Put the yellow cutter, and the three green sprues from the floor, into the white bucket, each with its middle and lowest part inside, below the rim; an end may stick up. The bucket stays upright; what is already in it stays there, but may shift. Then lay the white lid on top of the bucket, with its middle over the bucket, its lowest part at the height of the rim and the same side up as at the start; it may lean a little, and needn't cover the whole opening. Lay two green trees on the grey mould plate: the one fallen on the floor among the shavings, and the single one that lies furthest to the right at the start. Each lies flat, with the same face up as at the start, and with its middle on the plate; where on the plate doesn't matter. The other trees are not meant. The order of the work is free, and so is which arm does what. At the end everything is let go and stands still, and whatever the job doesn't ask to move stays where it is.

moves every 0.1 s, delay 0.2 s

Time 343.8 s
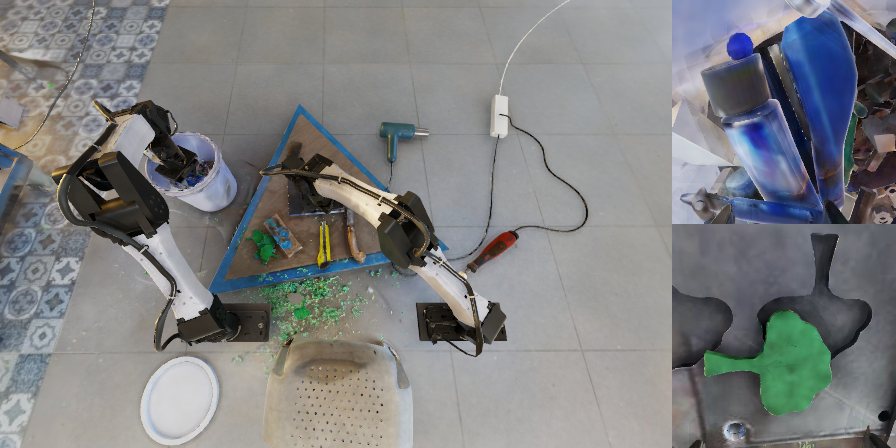C571 R493683324508599511598490516075 L385671344485599497544509589040

R484475450489440502500 L480423472509536498500
R486480450489440502500 L479437463507541497500
R486480450489439504500 L479461455506543496500
R485476450489439506500 L480483450504545496500
R484474449489439509500 L482501454505544496500
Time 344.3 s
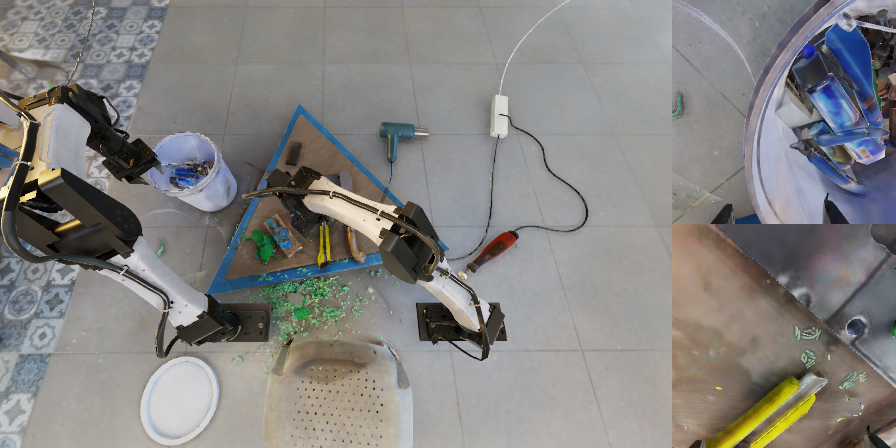C571 R487677307506600503563494577075 L375650331491600503571504570040

R484474449489440510500 L482510462508542497500
R484476449488440512500 L484514467510540498500
R484477449488440513500 L484515470511538499500
R486477448488440514500 L483516474512537500500
R486477447488440515500 L482518476512536501500
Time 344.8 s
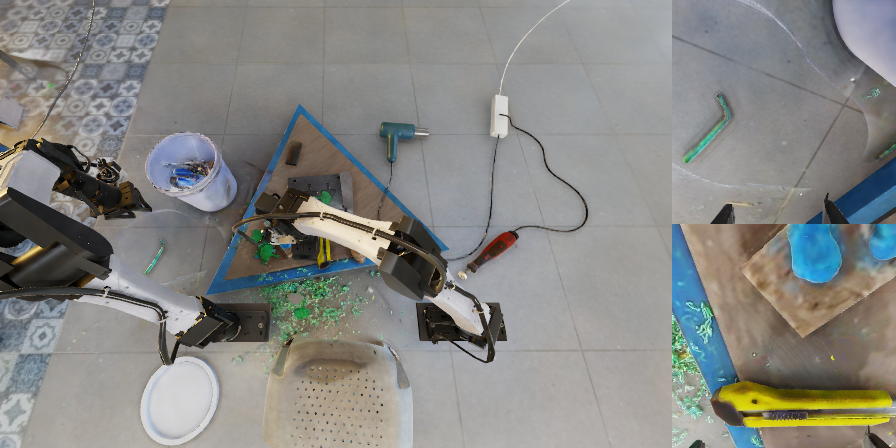C571 R482675287505599491489509599075 L364664308503600503595496530040

R485477446488441517500 L482520477512535502500
R485477446487441518500 L483525476512535501500
R491489445486442517500 L483531475511535500500
R496500444485443516500 L483536475510534500500
R497523451486451514500 L483534477510532500500
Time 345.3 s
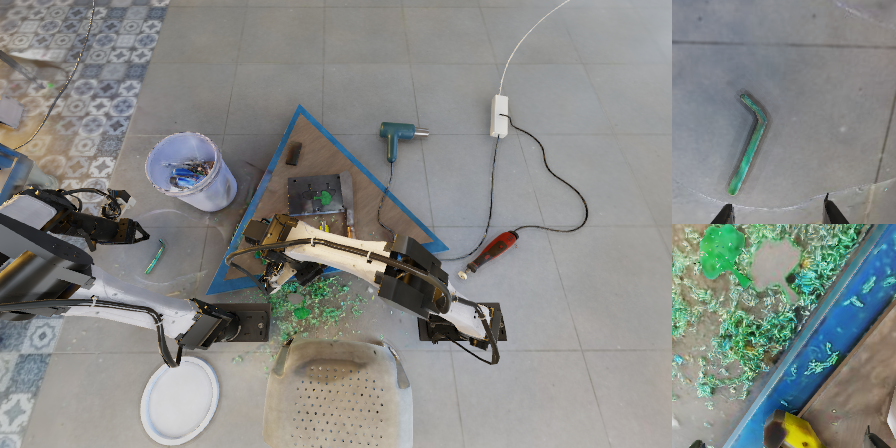C571 R479674269505598481430517570075 L356676295506599510600494497040

R495541458488459514500 L483529480510529501500
R490543471491470514500 L483519487510523503500
R490544478493478511500 L484512492510518504500
R495529484494487506500 L490501500509513503500
R501514486494492503500 L495495505508509502500
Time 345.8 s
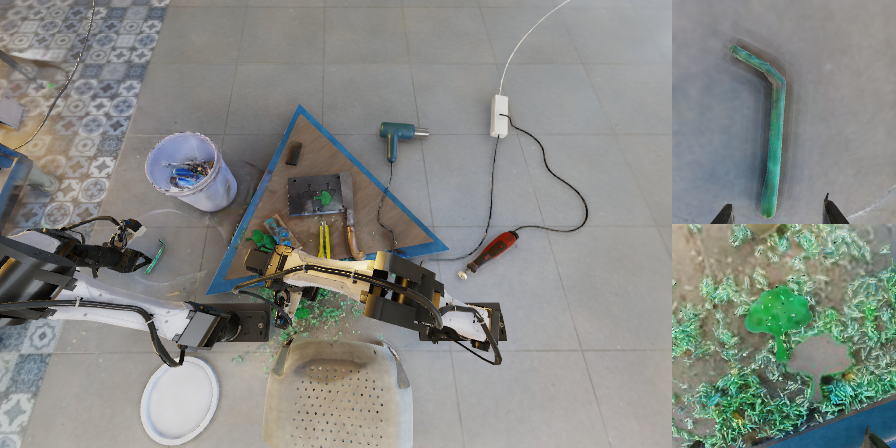C571 R474687256500597476403506523075 L348693283511599512595493468040

R501504488494495502500 L496491509507506502500
R500501489494497502500 L496491509507504502500
R500500489494497501500 L496491509506503502500
R500500490494498501500 L496490509506502502500
R500501491495498501500 L496491508505501502500
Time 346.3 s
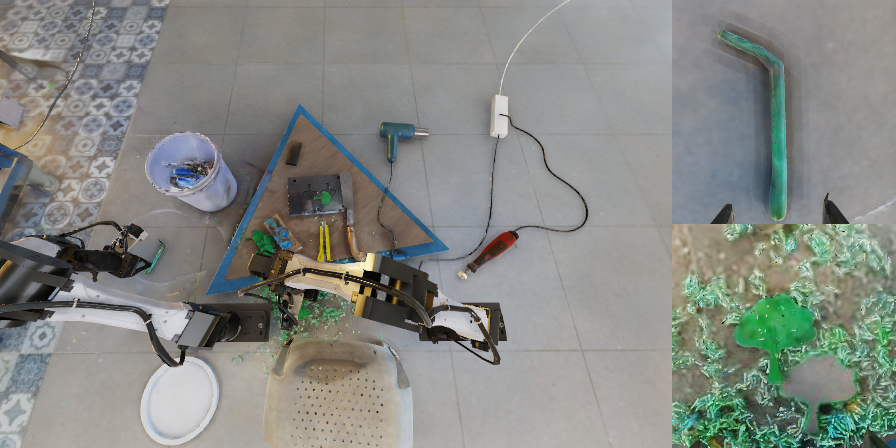C571 R474692254499597474401503516075 L347695282512598514592495460040

R500501494497499501500 L496491506504501502500
R501502496 L496492504503500502500
R501501498 L496492502
L496493501
L496493500
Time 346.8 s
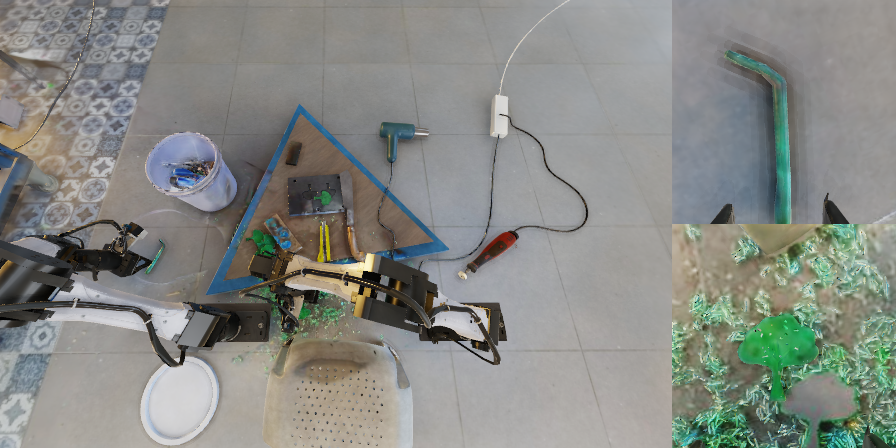C571 R474692252498595470401503514075 L347694284513598518591496459040

L497494500
L498496500
hold
hold
hold
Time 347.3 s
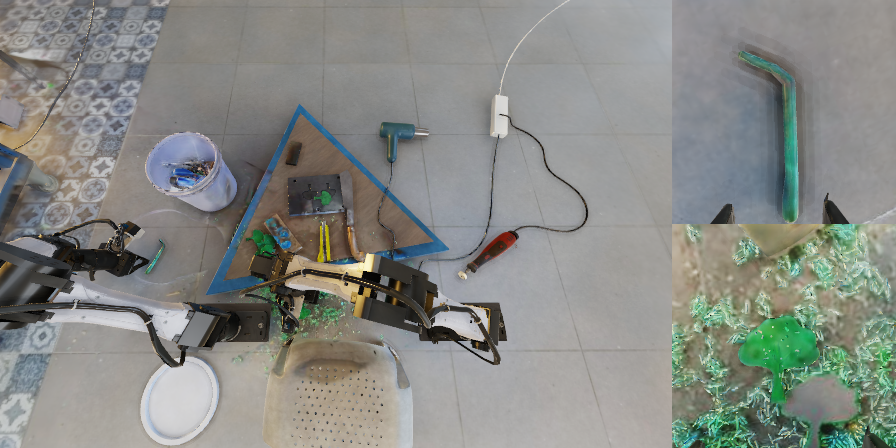C571 R474693252498595470401503514075 L346693284511598519591498459040

R503507499500499499464 L505507499499499499500
R506514497500498498464 L510513499498498497500
R507517496500497498483 L512520500498498497500
R506519496500497499500 L512527503498498497500
R504518498 L510529504498499497500
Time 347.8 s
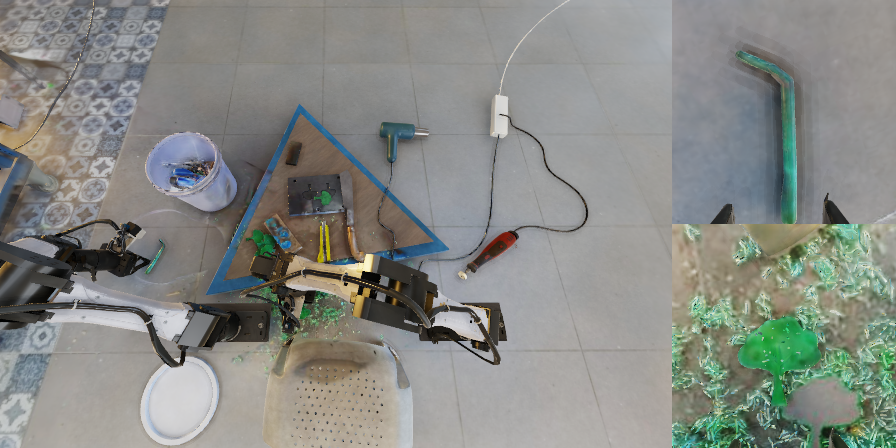C571 R474695251498595470401503513040 L346694284510598519592499460040

R504516499 L511531504498499496500
R503515500 L514531503497500495500
R503516499 L515529503497500494500
R501516500 L514524502497500495500
R500515500 L513521502498500495500
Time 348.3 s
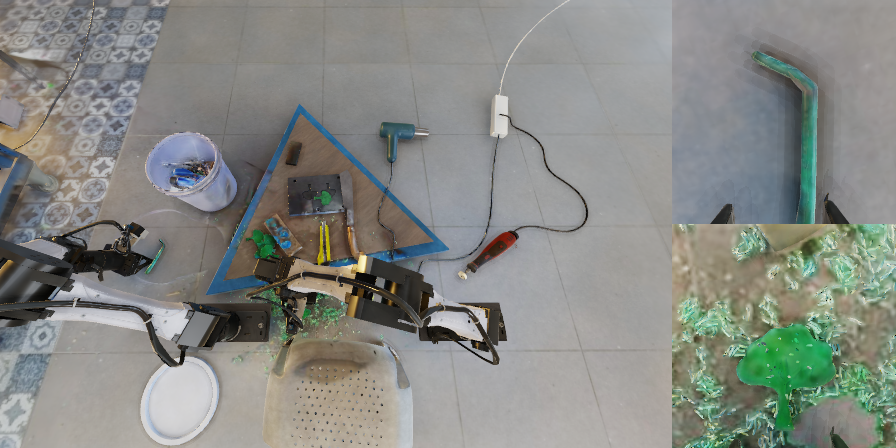C571 R475700251498595470401502512040 L345698285506598521592502461040

R500511500 L513519501497500495500
R497505501 L514519501497501495500
R496503501 L514519501497501495500
R496503502 L514519501497501495500
R496503501 L512515500498500495500
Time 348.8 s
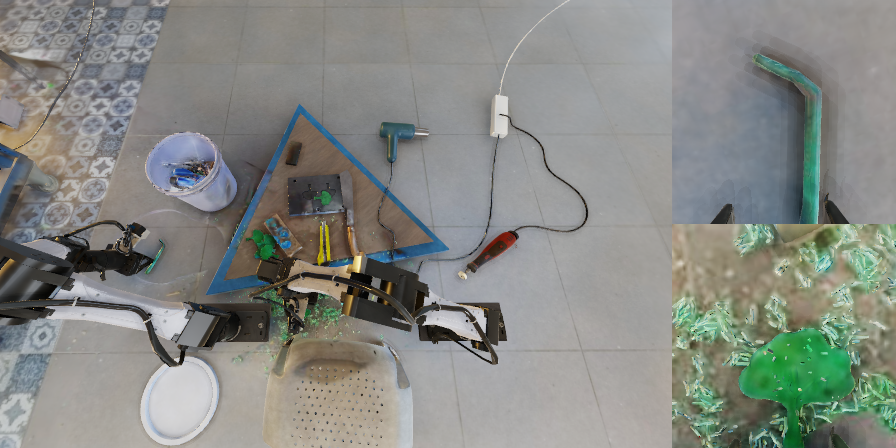C571 R476703250500595469401504512040 L345699286506598521592503462040

R496503501 L507509499498500497500
R496503501 L502503499
R496503501
R496503501
R496503501
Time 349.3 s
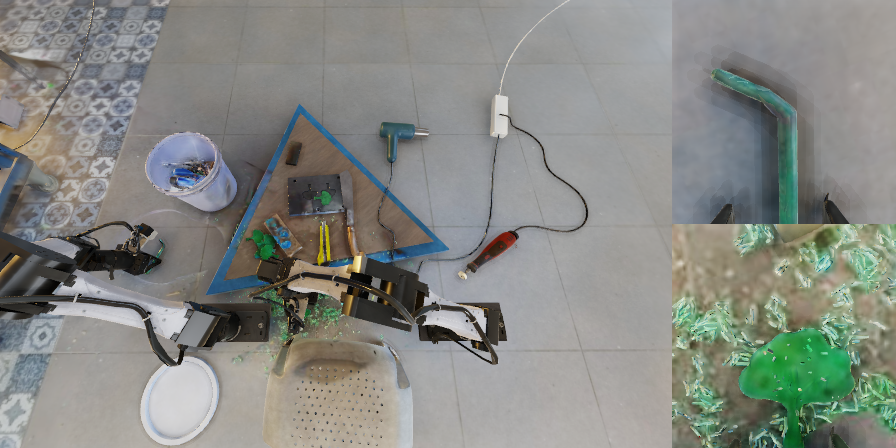C571 R476703250500595469401504512040 L348704286510598519592498461040

R498503501
R500503501
R501503501
R501503501
R501503501
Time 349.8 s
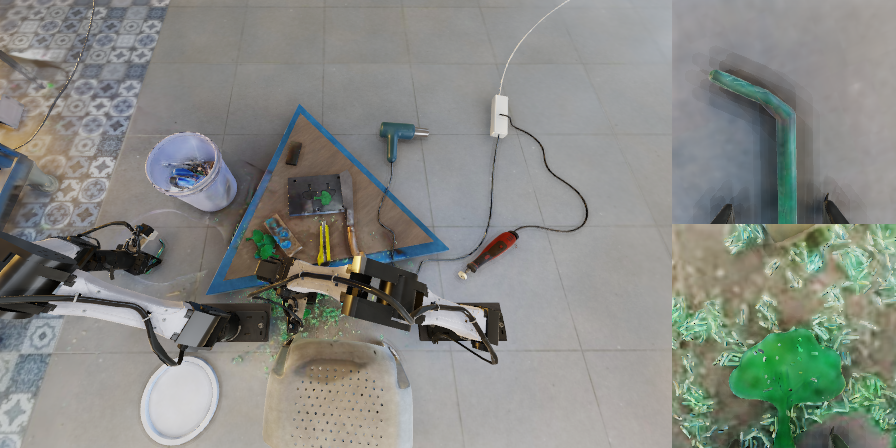C571 R475703250499595469401503511040 L348704286510598519592498461040

R501503501
R502503501
R502503501
R503503501
R503503501
R503503501
R503503501
